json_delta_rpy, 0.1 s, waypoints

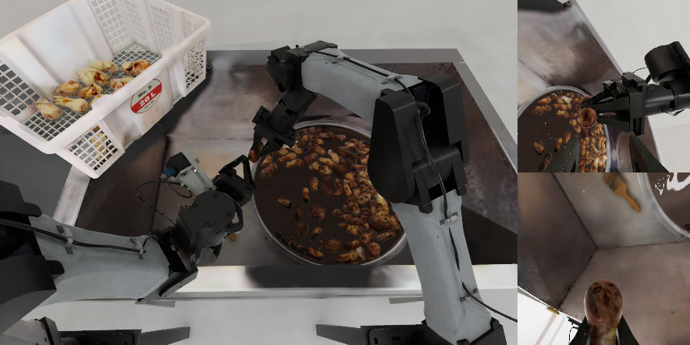R 397 -12 14, -26 51 -82, -42 -82 -38, 19. L 319 27 80, 93 -27 -26, 8 -54 84, 46. Camera 56 -4 552, 47 -2 -88, -2 -100 1

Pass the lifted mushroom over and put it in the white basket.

{"right": {"position": {"x": 2.2, "y": 7.1, "z": 32.8}, "rotation": {"roll": 2.7, "pitch": -2.6, "yaw": 0.5}, "grip": 0.19}, "left": {"position": {"x": 2.8, "y": -7.3, "z": 1.8}, "rotation": {"roll": 0.5, "pitch": -0.6, "yaw": -0.7}, "grip": 0.51}}
